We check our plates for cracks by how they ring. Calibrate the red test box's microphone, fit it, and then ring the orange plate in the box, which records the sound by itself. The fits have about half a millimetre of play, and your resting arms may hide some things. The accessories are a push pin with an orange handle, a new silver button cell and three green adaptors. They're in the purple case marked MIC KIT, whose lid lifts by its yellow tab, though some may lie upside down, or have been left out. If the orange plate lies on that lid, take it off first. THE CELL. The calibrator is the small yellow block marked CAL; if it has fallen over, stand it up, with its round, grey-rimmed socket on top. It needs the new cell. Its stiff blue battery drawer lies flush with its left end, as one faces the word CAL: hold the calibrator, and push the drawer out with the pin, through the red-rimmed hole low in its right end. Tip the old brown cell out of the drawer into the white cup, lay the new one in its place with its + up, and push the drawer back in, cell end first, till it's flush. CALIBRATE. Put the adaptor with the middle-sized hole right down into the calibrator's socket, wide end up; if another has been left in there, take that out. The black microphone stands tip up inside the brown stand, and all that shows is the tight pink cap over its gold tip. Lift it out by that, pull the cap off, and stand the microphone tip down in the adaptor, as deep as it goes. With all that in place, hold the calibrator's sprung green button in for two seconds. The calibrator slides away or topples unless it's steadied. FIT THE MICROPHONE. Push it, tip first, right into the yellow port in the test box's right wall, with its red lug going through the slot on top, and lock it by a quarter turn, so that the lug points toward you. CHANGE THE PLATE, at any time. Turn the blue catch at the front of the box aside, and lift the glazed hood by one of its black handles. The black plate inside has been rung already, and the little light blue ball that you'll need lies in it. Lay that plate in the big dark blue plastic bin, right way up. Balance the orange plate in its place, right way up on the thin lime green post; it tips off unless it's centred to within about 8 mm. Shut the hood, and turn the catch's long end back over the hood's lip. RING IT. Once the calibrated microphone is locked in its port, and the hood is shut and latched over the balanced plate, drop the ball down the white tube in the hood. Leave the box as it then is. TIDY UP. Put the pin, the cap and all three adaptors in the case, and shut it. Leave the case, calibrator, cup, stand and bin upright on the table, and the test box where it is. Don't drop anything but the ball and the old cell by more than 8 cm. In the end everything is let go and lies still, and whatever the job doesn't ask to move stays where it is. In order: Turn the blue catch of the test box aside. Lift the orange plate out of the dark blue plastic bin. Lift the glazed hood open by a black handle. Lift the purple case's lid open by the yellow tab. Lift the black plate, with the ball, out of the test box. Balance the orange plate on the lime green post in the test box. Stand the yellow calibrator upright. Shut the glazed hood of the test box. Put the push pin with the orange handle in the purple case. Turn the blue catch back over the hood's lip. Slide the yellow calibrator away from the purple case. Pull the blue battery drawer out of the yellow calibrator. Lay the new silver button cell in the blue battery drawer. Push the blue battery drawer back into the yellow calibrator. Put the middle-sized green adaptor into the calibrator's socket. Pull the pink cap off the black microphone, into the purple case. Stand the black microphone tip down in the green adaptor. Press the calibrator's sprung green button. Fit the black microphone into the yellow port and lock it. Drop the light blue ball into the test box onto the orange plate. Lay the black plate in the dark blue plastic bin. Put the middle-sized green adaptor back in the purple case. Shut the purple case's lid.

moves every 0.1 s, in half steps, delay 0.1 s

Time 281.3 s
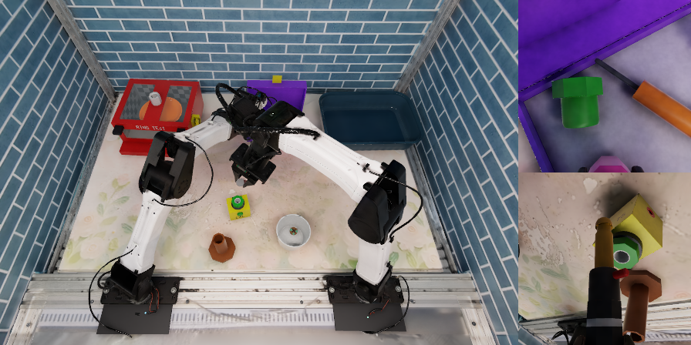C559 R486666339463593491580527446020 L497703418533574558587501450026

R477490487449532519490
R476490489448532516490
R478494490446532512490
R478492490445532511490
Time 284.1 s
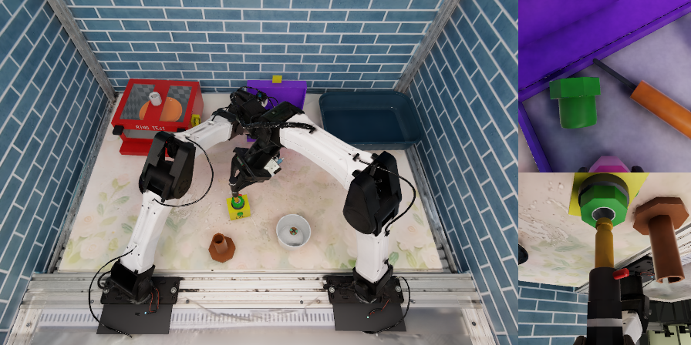C559 R481668336445577467552500414020 L497703418533575558586501450026

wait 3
R501502503 L500500500500498500523
R501504503 L500500500500498500523
R501504503 L500500500500500500520
R501504503
R501504503 L499480497
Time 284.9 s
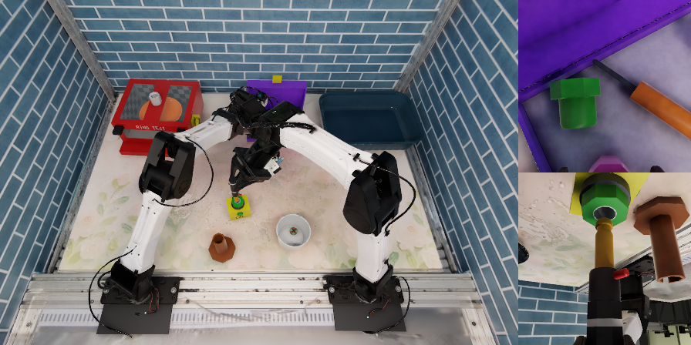C559 R481668336445577467552500414020 L497702418533574558586501450047

R501504503 L498464496501500498500
R501504503 L496454495
R501504503 L497448493
R502504501 L496446495
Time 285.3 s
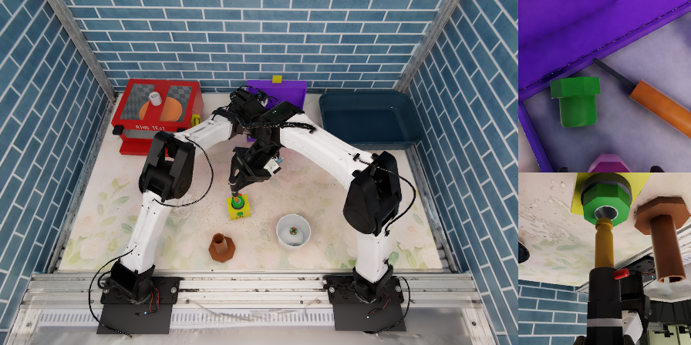C559 R481668337445576467552501414020 L497702417532576557586501450047

R502504501 L496442492505500496500
R503504499 L492442487507500497500
R503504499 L489440483507500497500
R503504499 L489442481
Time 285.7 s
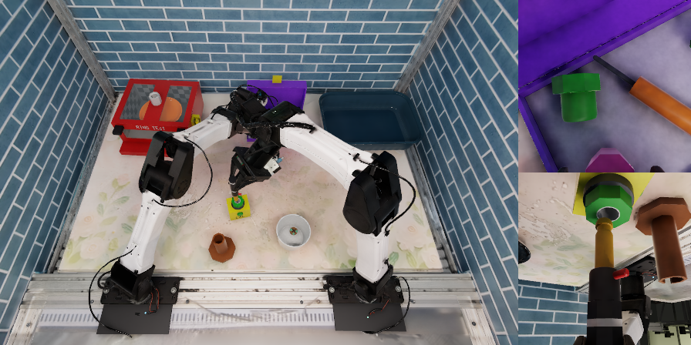C559 R481668337444577467552501414020 L496700416532576557586501450047

R501504498 L490446482
R501504498 L489452481504500498500
L491456485
L494456491
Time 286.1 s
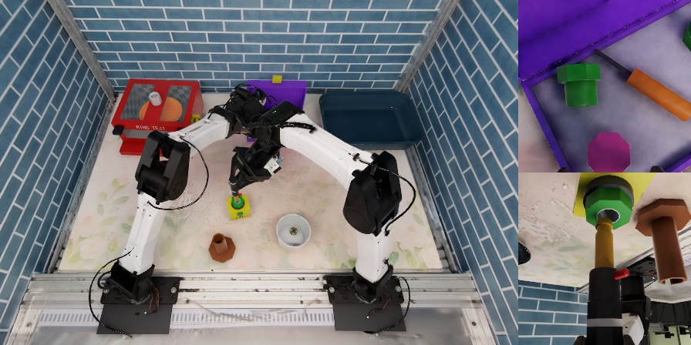C559 R481669337445577467552501414020 L495698414532576556586501450047

L496460492
L496462492
L496462492
L496462492
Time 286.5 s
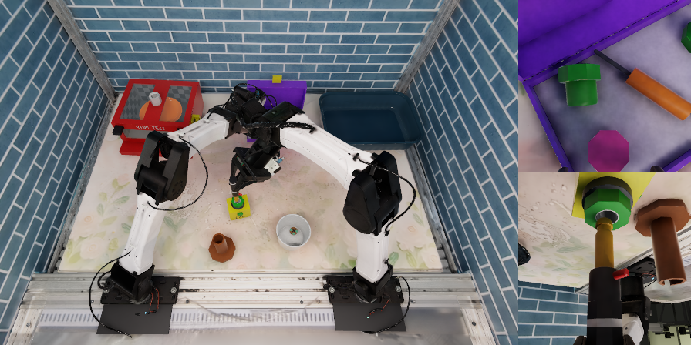C559 R481669337445577467552501414020 L495698414532576556586501450047

L496464495
L498476499
L498496499
L497510498
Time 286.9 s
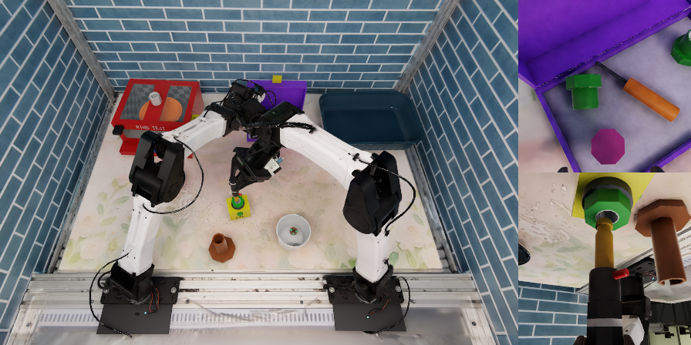C559 R481669337445577467552501414020 L495691414533574559586501450047

L497514498
L498510499
L500506500
L500504500
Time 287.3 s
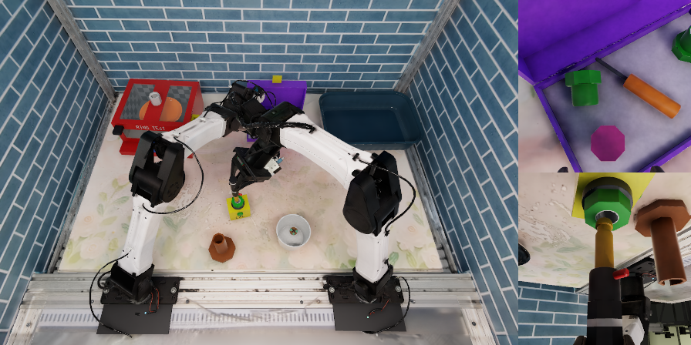C559 R481669337445577467552501414020 L495692413533574558586501450047

L500504500
L500504500
L499504502
L500504500
R501500498
R502500497 L499504502
L500504500
R501496498
R500492500
R500492500
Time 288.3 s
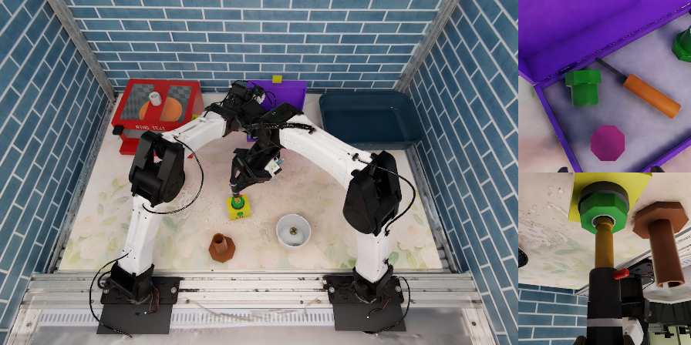C559 R481670336445577467552500414020 L494692413533574558586501450047

R500492500
R500492500
R500492500
R500494500
R500494500
R500494500
R500494500
R500494500
R500494500
R497498501
R496502502
R496506502
R497510501
R500510500
R501510498
R500506500
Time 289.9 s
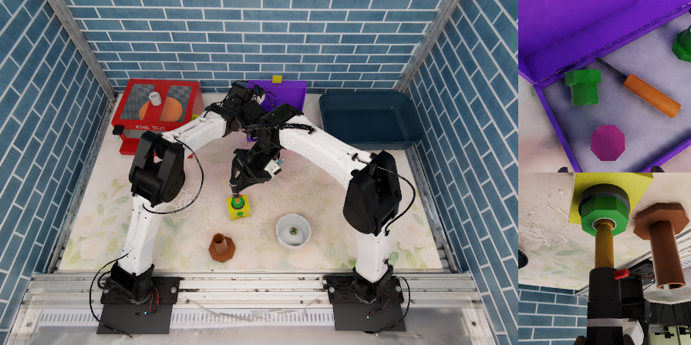C559 R481671337445577467552500414020 L494693413533574558586501450047

R498504499
R498504499
hold
hold
hold
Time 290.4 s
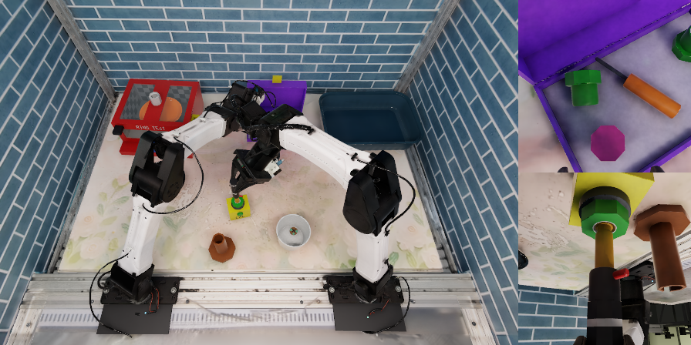C559 R481671337445577467552500414020 L495692413533574558586501450047

hold
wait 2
R500506500
R499514502
R497520501
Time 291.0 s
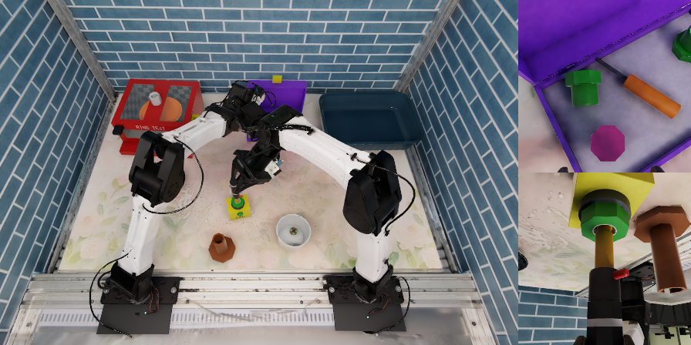C559 R481672337445577467552500414020 L495692413533574558586501450047

R497520501
R497514501
R499512502
R498512503
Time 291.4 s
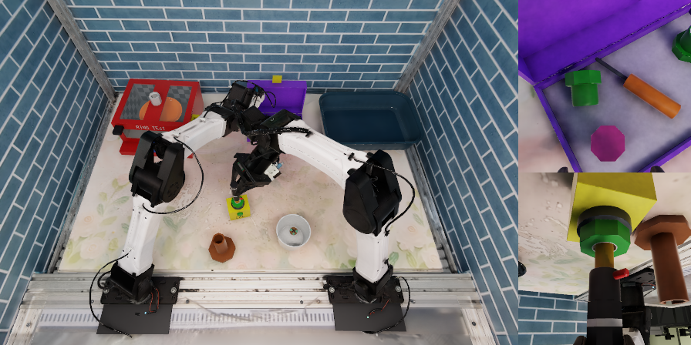C559 R481675337445577467552500414020 L495692413533574558586501450047

R497514501
R497514501
R497516501
R499514502
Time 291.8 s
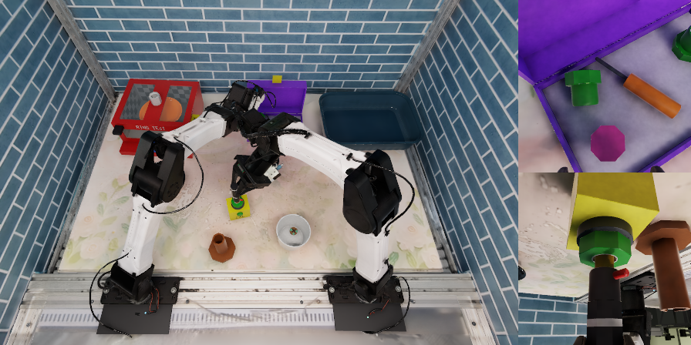C559 R481678337445577467552500414020 L495693413533574558586501450047

R499510502
R499506502
R497506501
R497506501
R497506501
R499504502
R499504502
R499504502
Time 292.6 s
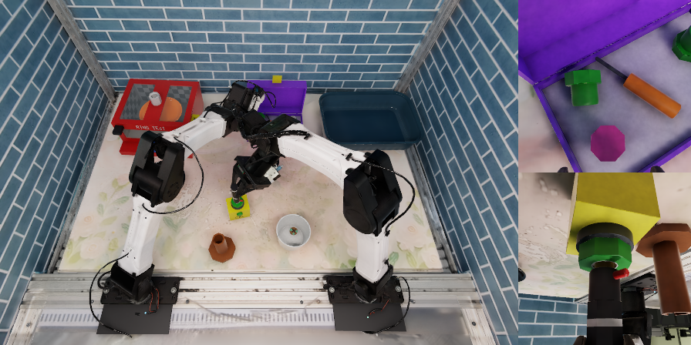C559 R481678337445577467552500414020 L495693413533574558586501450047

R498504499
R500504500
R500504500
R502504501
R500504500
R500504500498500499516 L481494478503508495508
R500504500498500499516 L465490455509516489508
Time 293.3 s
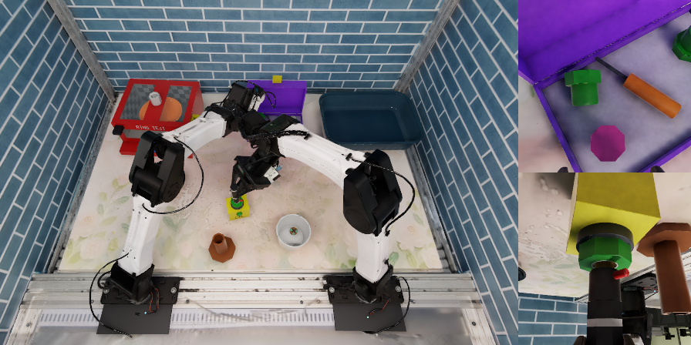C559 R481678337445577467552501414020 L494694413533574558586501449050

R500504500498500499514 L451474436513522484500
R502504497 L453422448525526476507
R503504495 L463386466537528469507
R505504496 L469386463538530468500
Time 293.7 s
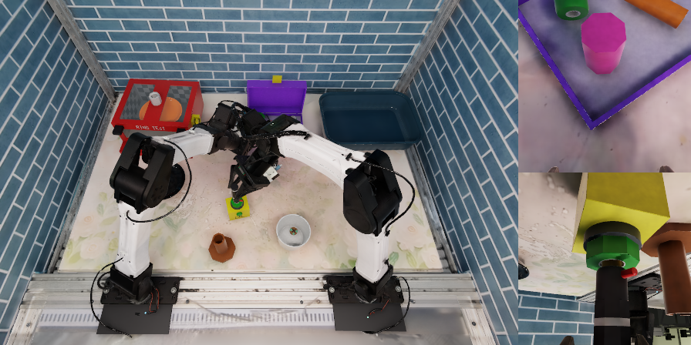C559 R480678337444576468551502414034 L485702399539577551582497443059

R505504496 L488410478530524477500
R502504497 L487426470526526479508
R502504497 L481434459526528479508
L463438437524530478500
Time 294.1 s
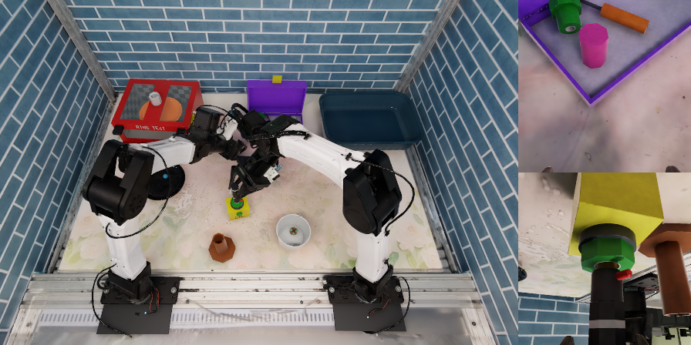C559 R481679337445577467552500414034 L479696391553567553574494433068

L476432460524524482500
L481430463527526482507
L479436455528528480507
L465450434526532479500
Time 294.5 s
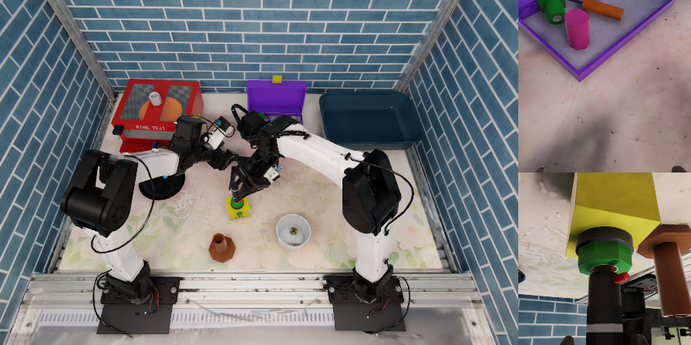C559 R481679337445577467552500414034 L474694383561561551568494427073

L473450454521524483500
L479448455524526482508
L479450448525530480508
L465460429526534479500
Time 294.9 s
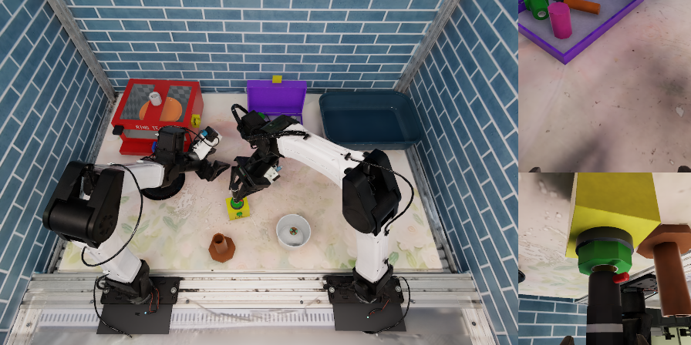C559 R481679337445577467552500414034 L467693373571553547559493420082

L473460451523526484500
L482460447523528484500
L483462439524532482500
L474472420525534480500
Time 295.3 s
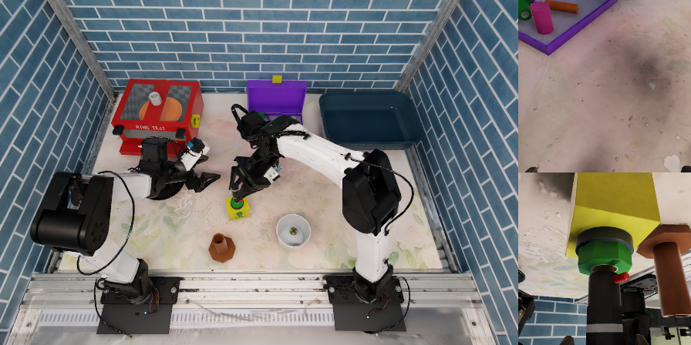C559 R481679337445577467552500414034 L461693366577547543552493415082

L479472441520526484500
L500476435520528484500
L512476427523528484500
L513486408521530483500
